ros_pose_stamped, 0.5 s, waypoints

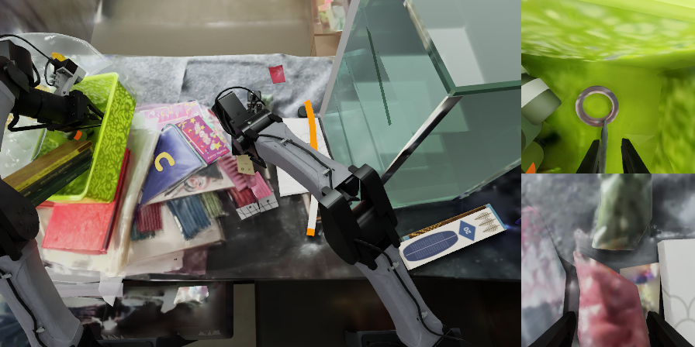R 490 -11 17, 47 -9 -88, -7 -100 7, 65. L 500 350 118, 26 -46 -85, -5 -88 47, 21. Camera 74 -8 773, 40 -1 -92, -3 -100 0
right_pose: {position: {x: 0.4902, y: -0.0114, z: 0.0170}, orientation: {x: 0.968, y: -0.023, z: 0.246, w: 0.043}}
right_gripper: {position: 0.0652}
left_pose: {position: {x: 0.5000, y: 0.3502, z: 0.1184}, orientation: {x: 0.962, y: 0.009, z: 0.131, w: 0.241}}
left_gripper: {position: 0.0209}

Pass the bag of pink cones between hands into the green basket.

right_pose: {position: {x: 0.4920, y: -0.0099, z: 0.0146}, orientation: {x: 0.968, y: -0.021, z: 0.245, w: 0.043}}
right_gripper: {position: 0.0302}
left_pose: {position: {x: 0.4908, y: 0.3719, z: 0.1859}, orientation: {x: 0.948, y: 0.041, z: 0.191, w: 0.252}}
left_gripper: {position: 0.0611}
